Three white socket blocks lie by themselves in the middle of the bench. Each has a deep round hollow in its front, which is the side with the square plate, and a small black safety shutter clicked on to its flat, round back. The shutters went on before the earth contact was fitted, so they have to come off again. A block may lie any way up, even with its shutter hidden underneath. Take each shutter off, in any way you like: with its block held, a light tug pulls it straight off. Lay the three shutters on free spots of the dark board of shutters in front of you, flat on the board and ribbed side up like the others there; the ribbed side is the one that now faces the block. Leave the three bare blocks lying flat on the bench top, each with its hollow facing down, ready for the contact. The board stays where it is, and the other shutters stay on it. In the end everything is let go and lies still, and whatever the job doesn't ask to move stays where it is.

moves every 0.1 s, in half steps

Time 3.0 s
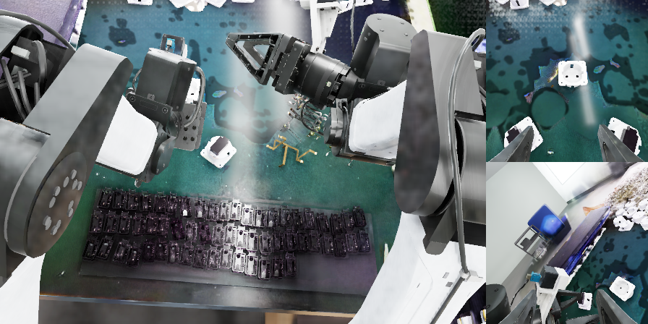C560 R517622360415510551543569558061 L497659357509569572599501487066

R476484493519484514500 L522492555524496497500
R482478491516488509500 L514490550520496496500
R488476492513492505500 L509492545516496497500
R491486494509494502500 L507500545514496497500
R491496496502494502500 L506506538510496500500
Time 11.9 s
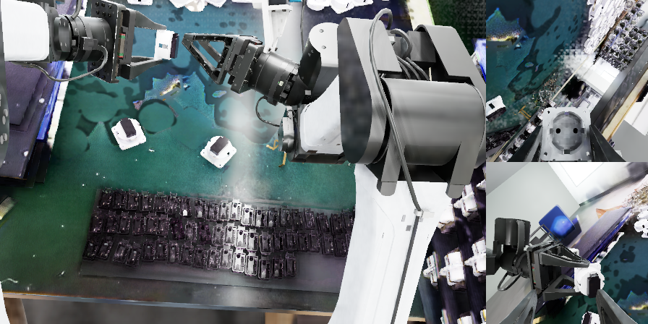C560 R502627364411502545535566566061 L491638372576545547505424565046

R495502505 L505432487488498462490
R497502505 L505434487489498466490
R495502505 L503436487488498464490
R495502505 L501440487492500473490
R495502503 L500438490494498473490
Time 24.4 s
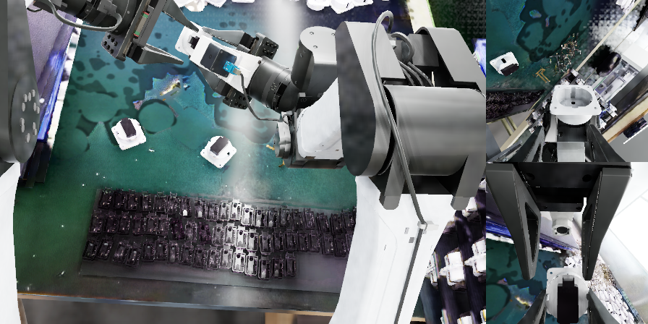C560 R505632367420512559538434565041 L502627362581558511538434565046

L511496506
R500500500500500500490 L513496505
L513500505
R500500500500500500504 L509500504
L505496503
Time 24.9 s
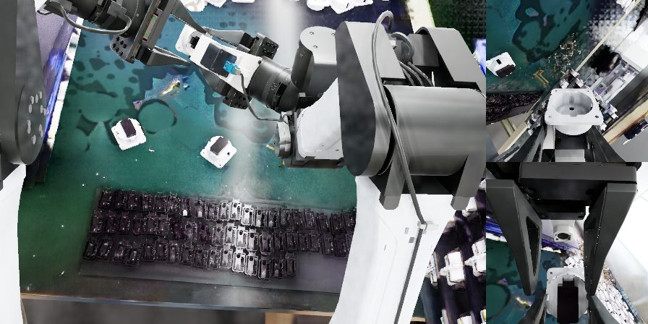C560 R505632367420512559538434565041 L505628363581557512538434565046

R500500500500500500490 L501494504
L498494502
R500500500500500500504 L498492502
L500492502
R500500500500500502490 L500492502
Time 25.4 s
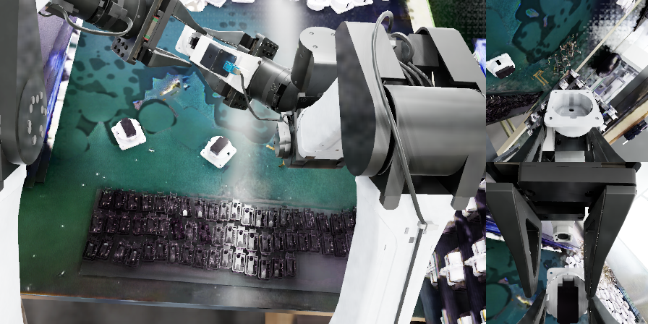C560 R505632367420513559538435565041 L505629363581557512537434565046

L498490502
R500496500502498502504 L498488500
R498496500 L498488500
R498496498504498499490 L498490500
L498492500
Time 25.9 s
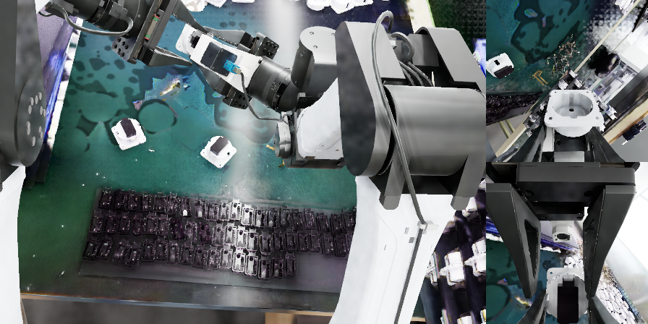C560 R505632367420512559539434565041 L505628363581557513537433565046

R498500498502498500504 L500494500
L500496500
R500504498500498500490
R500504500
R500504500498500500504
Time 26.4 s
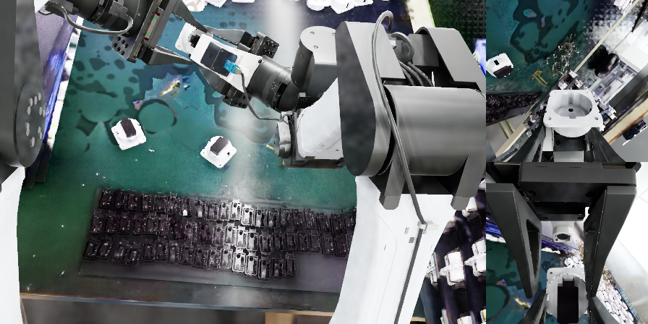C560 R505631367420511559538434564041 L505628363581557513537433565046

R500504500
R500504500498500500490
R500504500
R500504500498500500504
R500504500
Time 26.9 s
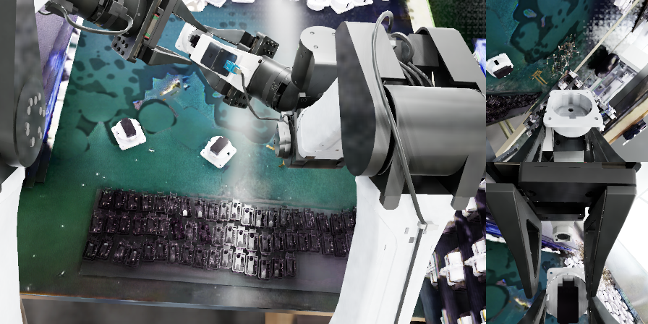C560 R505631367420511559538434564041 L505628363581557513537433565046

R500504500498500500490
R500504500
R500504500498500500504
R500504500
R500504500498500500490 L500496502
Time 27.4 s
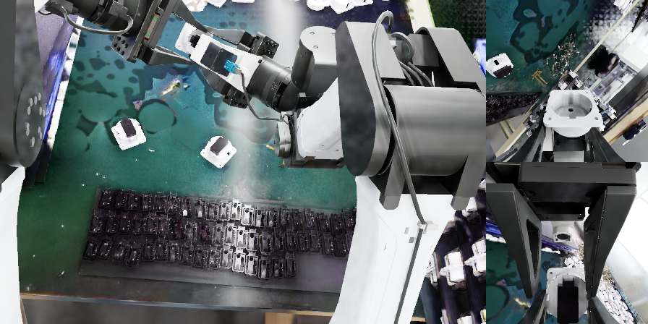C560 R505631367420511559538434564041 L505628363581557513537433565046

L501492504
R500504500500500500504 L501492504
L499492504
R500504502500500498490 L501494504
L501496504
